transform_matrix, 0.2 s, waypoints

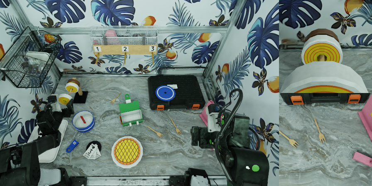R 135 -311 329, 65 0 -76, 0 -100 0, 94. L 388 357 186, 99 -2 -11, -2 -100 1, 77. Camera -127 -58 898, 63 0 -78, -1 -100 0
right matrix: 0.759 -0.001 0.651 0.135 -0.004 -1.000 0.003 -0.311 0.651 -0.005 -0.759 0.329; gripper: 0.094
left matrix: 0.108 -0.022 0.994 0.388 0.010 -1.000 -0.023 0.357 0.994 0.012 -0.108 0.186; gripper: 0.077

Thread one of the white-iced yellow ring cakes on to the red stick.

right matrix: 0.759 -0.002 0.651 0.135 -0.006 -1.000 0.003 -0.311 0.651 -0.006 -0.759 0.329
left matrix: 0.400 -0.010 0.916 0.376 0.005 -1.000 -0.013 0.349 0.917 0.009 -0.400 0.165; gripper: 0.075
